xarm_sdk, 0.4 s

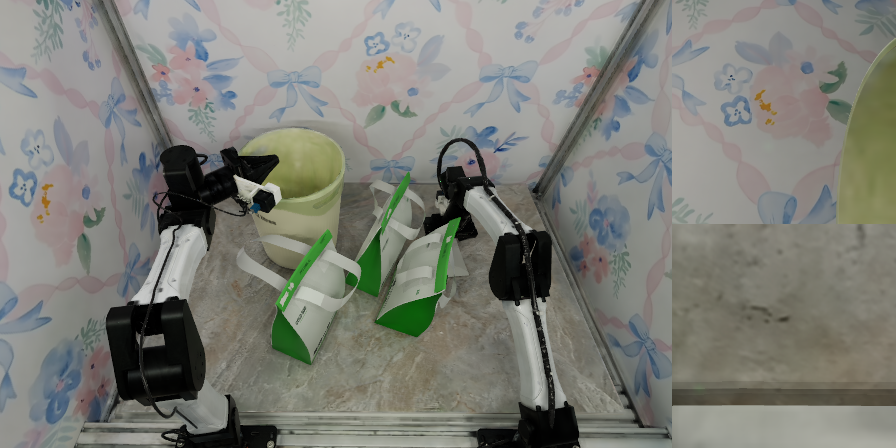R 532 -223 22, 15 1 -99, 10 -100 0, 91. L 451 222 381, 62 -78 0, -8 -6 -100, 0. Camera -143 84 899, 64 1 -77, 1 -100 0
right.set_servo_cartesian([532.1, -222.8, 22.4, 180.0, -8.4, 5.7])
right.set_gripper_position(846)
left.set_servo_cartesian([451.0, 222.3, 381.5, -90.3, -5.5, -141.6])
left.set_gripper_position(0)

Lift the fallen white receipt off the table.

right.set_servo_cartesian([532.5, -221.4, 12.3, 180.1, -8.7, 5.9])
right.set_gripper_position(850)
left.set_servo_cartesian([450.9, 222.3, 381.7, -90.3, -5.5, -141.6])
